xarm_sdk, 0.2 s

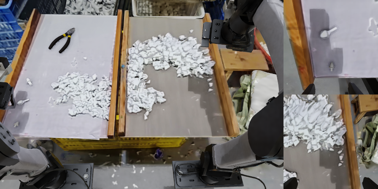R 339 -268 617, 40 -7 -91, -17 -99 0, 92. L 196 385 517, 11 3 -99, -8 -100 -4, 47. Camera -87 -2 1063, 49 -4 -87, -3 -100 3
right.set_servo_cartesian([338.6, -267.9, 616.9, 179.9, -23.9, -9.6])
right.set_gripper_position(849)
left.set_servo_cartesian([196.2, 385.1, 517.1, -177.8, -6.0, -4.7])
left.set_gripper_position(431)

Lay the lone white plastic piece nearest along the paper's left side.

right.set_servo_cartesian([338.5, -267.8, 616.7, 179.9, -23.8, -9.6])
right.set_gripper_position(850)
left.set_servo_cartesian([231.9, 347.6, 584.4, -181.6, -20.6, 0.8])
left.set_gripper_position(738)
